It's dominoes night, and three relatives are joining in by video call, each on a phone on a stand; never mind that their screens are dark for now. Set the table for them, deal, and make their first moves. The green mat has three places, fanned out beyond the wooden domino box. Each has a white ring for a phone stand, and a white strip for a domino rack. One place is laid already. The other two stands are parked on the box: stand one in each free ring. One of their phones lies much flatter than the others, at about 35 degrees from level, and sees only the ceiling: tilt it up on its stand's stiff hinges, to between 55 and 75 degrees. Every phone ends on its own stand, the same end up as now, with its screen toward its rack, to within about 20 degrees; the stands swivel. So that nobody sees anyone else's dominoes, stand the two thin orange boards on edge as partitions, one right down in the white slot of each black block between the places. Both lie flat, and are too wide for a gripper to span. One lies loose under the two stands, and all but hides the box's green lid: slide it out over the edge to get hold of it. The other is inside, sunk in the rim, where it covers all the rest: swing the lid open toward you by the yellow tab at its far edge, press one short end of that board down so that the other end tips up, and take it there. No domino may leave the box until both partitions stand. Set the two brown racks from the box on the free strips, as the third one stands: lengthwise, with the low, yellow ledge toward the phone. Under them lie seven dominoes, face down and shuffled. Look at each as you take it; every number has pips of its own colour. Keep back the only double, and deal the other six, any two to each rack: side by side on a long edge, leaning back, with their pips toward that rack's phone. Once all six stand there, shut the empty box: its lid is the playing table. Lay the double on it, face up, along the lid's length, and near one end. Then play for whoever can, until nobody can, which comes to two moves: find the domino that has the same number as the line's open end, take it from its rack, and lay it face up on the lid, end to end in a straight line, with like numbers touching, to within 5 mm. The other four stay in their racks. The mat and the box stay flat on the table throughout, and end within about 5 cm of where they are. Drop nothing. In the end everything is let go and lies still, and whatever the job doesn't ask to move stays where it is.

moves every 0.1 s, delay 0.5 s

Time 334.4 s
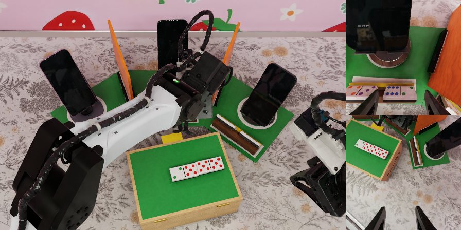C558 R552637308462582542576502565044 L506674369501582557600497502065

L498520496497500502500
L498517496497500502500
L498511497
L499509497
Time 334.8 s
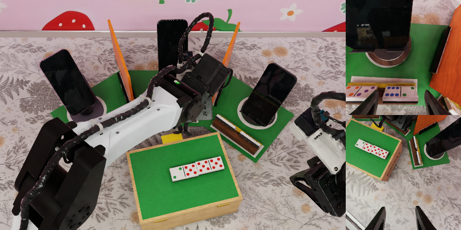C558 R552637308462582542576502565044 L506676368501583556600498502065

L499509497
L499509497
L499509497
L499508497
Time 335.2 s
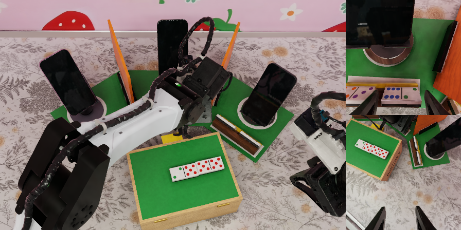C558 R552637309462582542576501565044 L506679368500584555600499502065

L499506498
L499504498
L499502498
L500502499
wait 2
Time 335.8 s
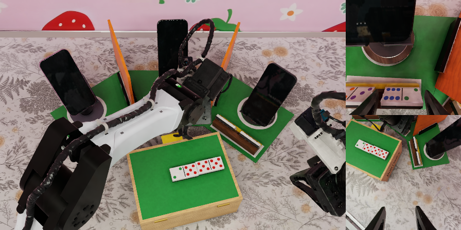C558 R552637309462582543576501565044 L506681368499584554600500502065

L501499500500500500480
L501499500500500500480
L501499500500500500490
L501499500500500500492
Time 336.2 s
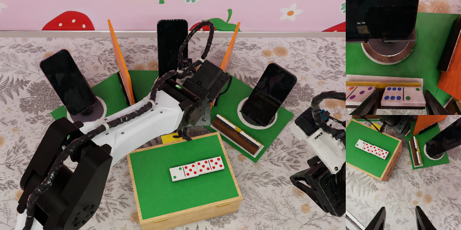C558 R552637308462582542576501565044 L505681367498584554600500503065

L501499500500500500492
L501499500500500500492
L502488501502500498490
L502477502504500497490
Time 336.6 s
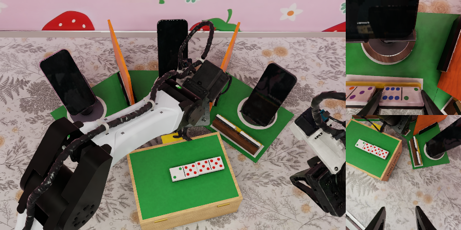C558 R552637308462582542576501565044 L505681367498584554600500503054

L504464504506500495490
L505451505508500493490
L500439497512503495490
L496429490515506496490
L495435490515506497490
L495438489519508498490
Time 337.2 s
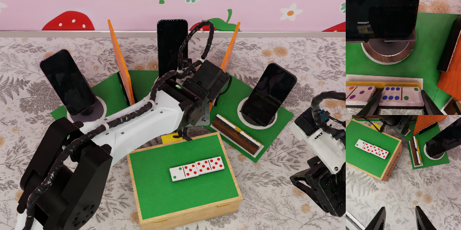C558 R552637308462582542576501565044 L505681367498584554600500503053

L492447485522509500490
L491458485519508502490
R488501505498496501500 L495452484522510501490
R477502509495492502500 L498446484526511500490
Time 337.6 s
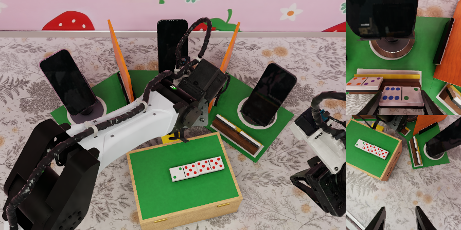C558 R552637308462582542576501565044 L504670362503581559600498498053

R464503514492489504500 L496449479527512501490
R458504516490487505505 L499449481527511501490
R459504514490487506500 L502452488525509500490
R458500513491487508500 L499457485524509500490
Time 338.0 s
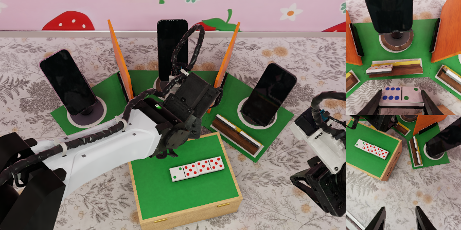C558 R551636309461582542575501566044 L500665353506574567599504488053

R456499513491485509500 L497460480524509501490
R460501509490486508500 L496462480522508501490
R459504507489485507500 L495461477522509500490
R459504505488484507500 L492462474523509500490
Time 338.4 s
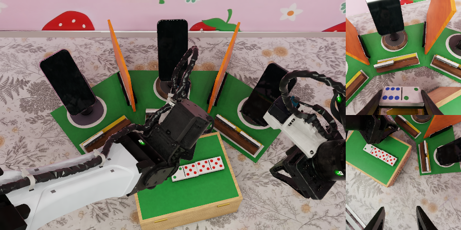C558 R540638315456585528566510574048 L499660343512563577596511476053

R463504503489485507500 L490465476521508500490
R461506502487484507500 L491465479520507499490
R460507501486482507500 L492465482519506498490
R462505500487484506500 L491469484517504497490
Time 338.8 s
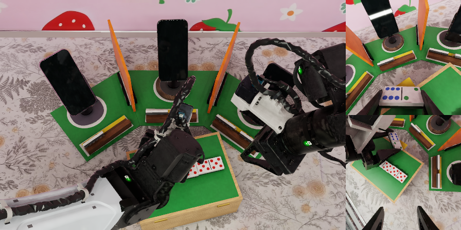C558 R528637321448584516556519581048 L497658333518553583592521466053

R461509497487484506500 L495471492513502496490
R461511493486484505500 L498472500510500494490
R462512493487485505500 L498474504508499494490
R466517490488487504500 L498477503507499494490
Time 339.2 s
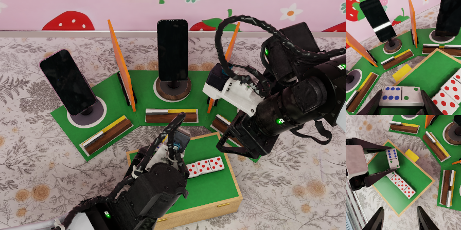C558 R516638327443582502543528586048 L494656324524544587587530460053

R474519486489490503500 L497478502507499495490
R478518485490492503500 L497478502506499495490
R480516488492494503500 L497482502505499495490
R486512490493496503500 L498488501503499497490
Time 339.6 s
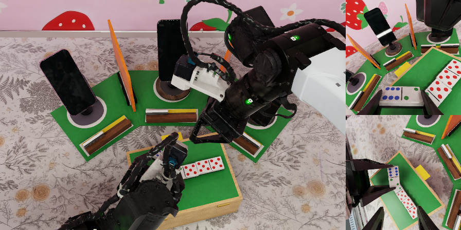C558 R505639330441580490531535588048 L494655323526540588586532460053

R488512492494497503500 L499497501
R489512492495498502500
R489514492495498502500 L499503500
R488517491494498502500 L500503499
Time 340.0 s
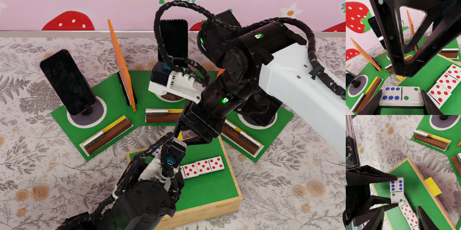C558 R499644328441579481525540588048 L494650323527535590587531462053

R490520490493499501500 L500502499
R491521490493499501500
R491520490493499500500
R493516491493499500500
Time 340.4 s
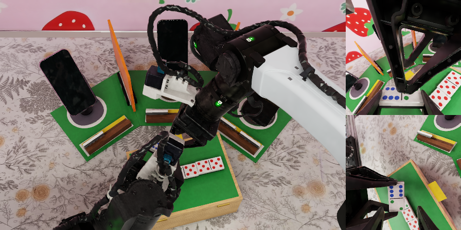C558 R497644327440578480522540589048 L494649323527533590588530463053

R494514492493499500500
R496514492493500500500
R497514493493500500500
R497513492493500500500
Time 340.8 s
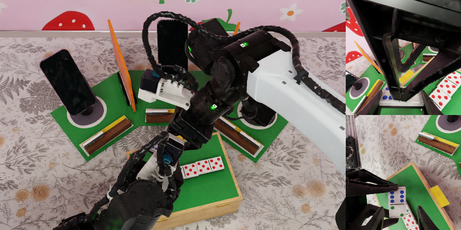C558 R495646327440578480522540589048 L494649323527533590588530463053

R497513492493499500500
R497512492494499500500
R498508494496499500500
R499503496
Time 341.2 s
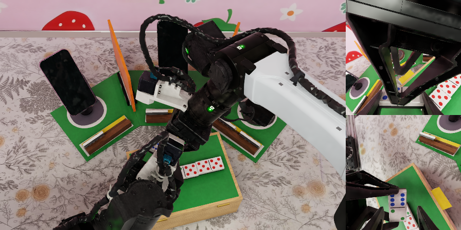C558 R494647327440577480522540589048 L494649323527533590588530463053

hold
hold
hold
hold
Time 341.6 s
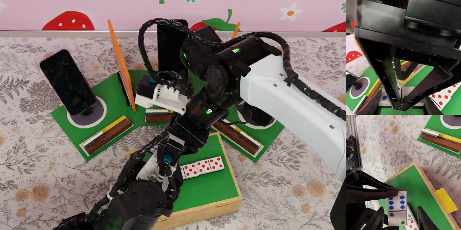C558 R494650325441577475522545587048 L493649323527534590587531463053

R500499501500500500470
R500499501500500500470
R500499501500500500484
R501500502501501500493
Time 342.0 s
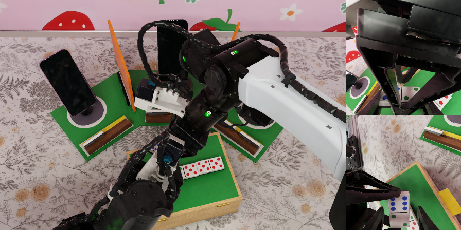C558 R493650324440576475521545587048 L493649323527534590587531463053

R501500502501501500493
R501500502501500500493
hold
hold
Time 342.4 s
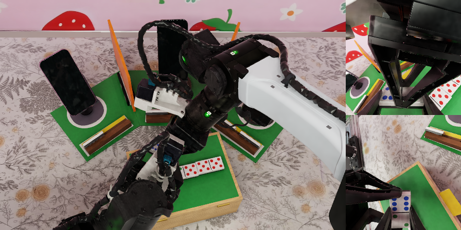C558 R493650324440576474521546586026 L493649323527534590587531463053

hold
L500499501500500499516
L500499501500500499516
L498496490500500500512
L495493479
L484490473496501500500
L473491473492502501500
R497499497504496496490 L461497480485502504500
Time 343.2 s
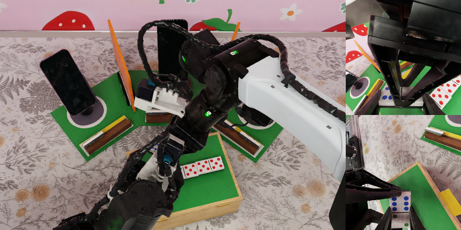C558 R493650324440576475521545587026 L493649323527534590587531463068

R494497495508491492490 L456505484479505506500
R493496496509490493490 L464516488480505508500
R492498493510487491490 L467515487478507508500
R495502491510486489490 L469512485475510507500
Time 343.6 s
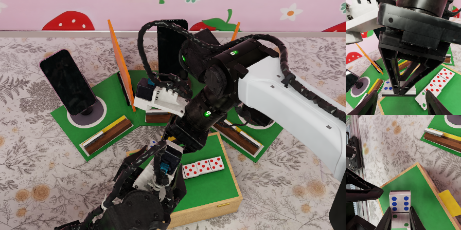C558 R493650325440576475521545587026 L490641316531533589588527460068

R498504494508489490490 L475508487479509505500
R499507493509488489490 L473503485479510504500
R500510492511487488490 L472506481477512505500
R500509495510489490490 L476507483480511505500
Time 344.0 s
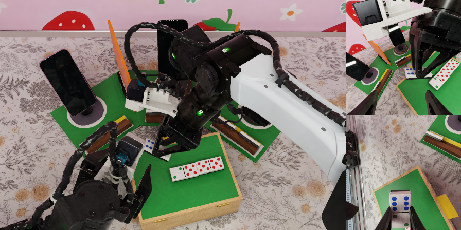C558 R490648324445580477516537592026 L478640314530545584587523456068

R499511494510488490490 L473503482480512504500
R500512496510488490490 L474504480480513503500
R500512497510488491490 L473501481481512502500
R500513496510488491490 L479501481483512502500
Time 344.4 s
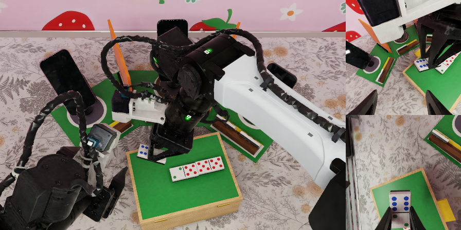C558 R489649322456587480508526596026 L467638314531561573585516450068

R500513496510488491490 L487504480483513501500
R501514497509489492490 L490505482485512501500
R501514497508491492490 L492504484487511500500
R502513498505494494490 L497502487491510500500
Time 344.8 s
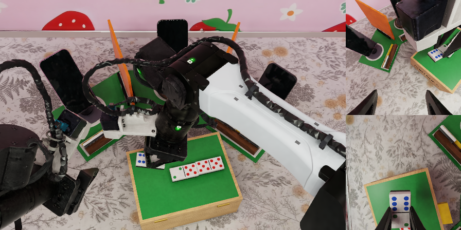C558 R488653320466592483498517599026 L455636313531572562584510447068

R502512499505494495490 L501502489494508499500
R503513499505494495490 L504502491496507498500
R503514499505494495490 L504501494497505498500
R502512498505493495490 L504500496498504498500
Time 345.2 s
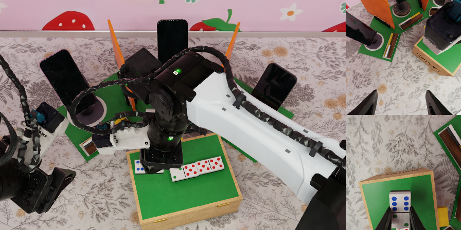C558 R487655319473596488489509599026 L448636310533580550581504441068

R501510499506493495490 L504500496498503498500
R501508499505494496490 L504500497498503498500
R501506499503496497490 L503500497498502499500
R502504499502497498490 L502499499
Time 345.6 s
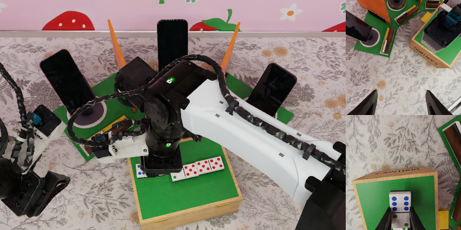C558 R488659318478597491484505599026 L448636308534582546578502438068

R501502500
R501502499
R501502499
R501501499
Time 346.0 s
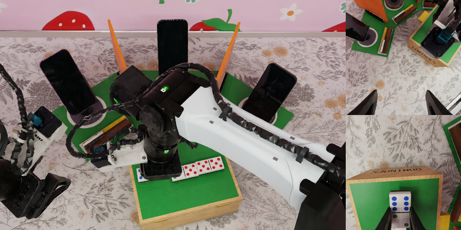C558 R488661318481598494480502598026 L448636307536582544577500436068

R501501498
R501501498
R501501498
hold
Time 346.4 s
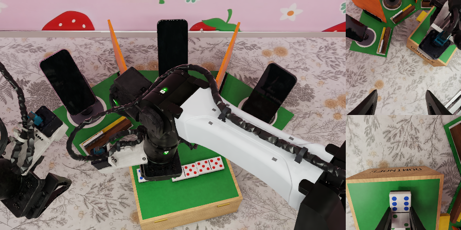C558 R488661318482598495479501598026 L449636307537582543577500436068

hold
hold
hold
R502501499
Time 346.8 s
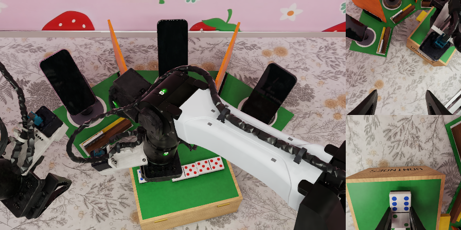C558 R488662318483598495478501597026 L449636307537582543577500436068

R504503499501499501490
R505504499
R505499501502498503490
R507498502502498502490
R508499502
R509500501
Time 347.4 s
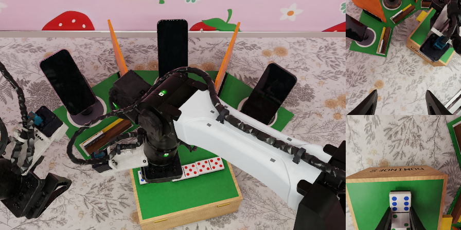C558 R489664317484598494477502597026 L449636307537582543577500436068

R508500501
R508500501
R508500501
R508500501
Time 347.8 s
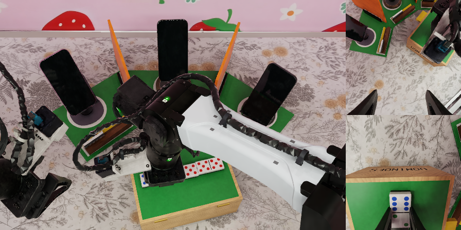C558 R489664317481598496475499597026 L449636307537582543577500436068

R508500501
R508500501
R508500501
R506500501
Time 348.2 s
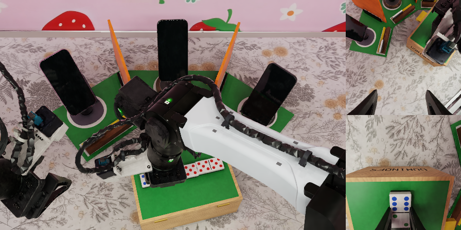C558 R489664317481598496474499596026 L449636307537582543577500436068

R505500500
R503500499
R502500499
R502500499
R502500499
R502500499
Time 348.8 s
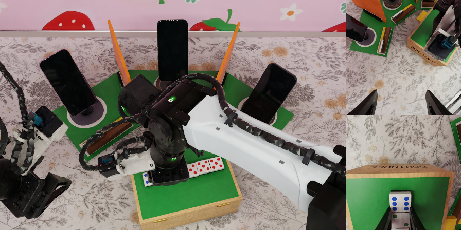C558 R490664318481598496475499597026 L449636307536582543577500436068

R502500499
hold
hold
hold
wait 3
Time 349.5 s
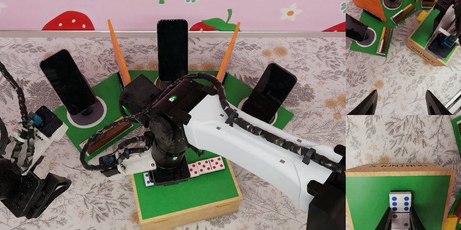C558 R491664318482598495475500597026 L449636307536582543577500436068

hold
R499500500500500501519
R499499500500500501519
R498499500500500501513
R493495503501500503500
R492485504503500505500
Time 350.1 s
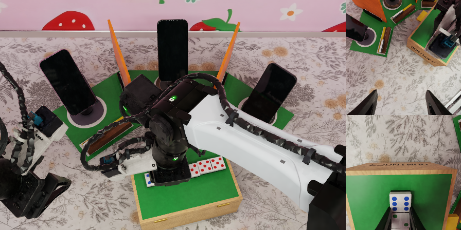C558 R492664317482598495475500597028 L449636307536582543577500436068

R492475504505500507500
R492465504507501509500
R493456504508501511500
R502458503507506511500
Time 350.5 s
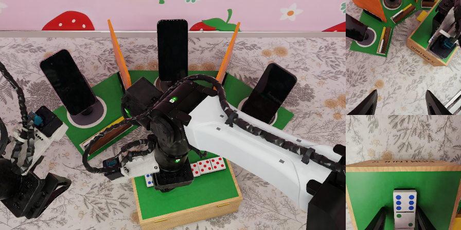C558 R493665316485599494475502597044 L449636307536582543577500436068

R512465501505511510500
R525476498502518510500
R532483497501522510500
R532486498501524512500
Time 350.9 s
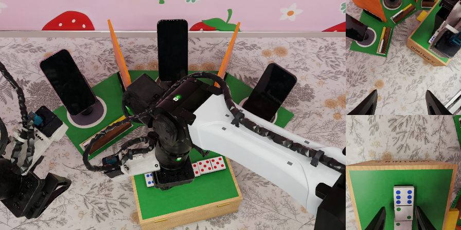C558 R493657317479598499475496597044 L449636307536582543577500436068

R529485500502525513500
R527485501503525514500
R526485501503525515500
R526486501502525515500
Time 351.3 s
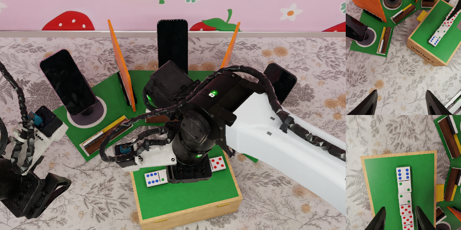C558 R504650314474596505491493599044 L449636307536582543577500436068

R526486502502525515500
R526485502502525514500
R528486501502524514500
R530485500502524514500
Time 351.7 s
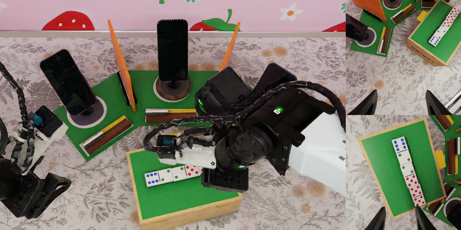C558 R518647312468594514517491598044 L449636307536582543577500436068

R531486500502523514500
R518489502501516511500
R516491501501514510500
R515494501500512509500
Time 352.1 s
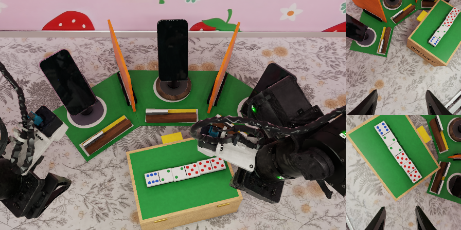C558 R531643310465590525543492590044 L449636307536582543577500436068

R517495499500512509500
R514493500501510508500
R508494500500508507500
R506496500500506507500
